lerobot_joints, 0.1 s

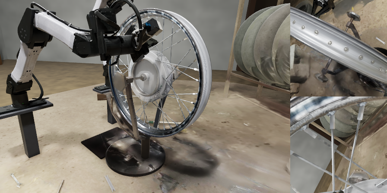R joints 16 127 106 27 -63 61, 514 54 559, 18 98 5, 56 -6 -83, 0. L joints -2 63 111 -86 23 59, 196 178 684, 72 -41 -56, -70 -46 -55, 92. Camera 947 -460 593, -64 70 -33, 73 68 3
{"right_j1.pos": 15.6, "right_j2.pos": 127.4, "right_j3.pos": 105.6, "right_j4.pos": 27.3, "right_j5.pos": -63.4, "right_j6.pos": 61.5, "right_grip.pos": 0, "left_j1.pos": -2.3, "left_j2.pos": 62.8, "left_j3.pos": 111.4, "left_j4.pos": -86.5, "left_j5.pos": 23.2, "left_j6.pos": 58.7, "left_grip.pos": 100}

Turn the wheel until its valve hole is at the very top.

{"right_j1.pos": 15.8, "right_j2.pos": 128.8, "right_j3.pos": 107.1, "right_j4.pos": 26.6, "right_j5.pos": -61.7, "right_j6.pos": 64.5, "right_grip.pos": 0, "left_j1.pos": -2.2, "left_j2.pos": 62.9, "left_j3.pos": 111.5, "left_j4.pos": -86.5, "left_j5.pos": 22.7, "left_j6.pos": 58.3, "left_grip.pos": 100}
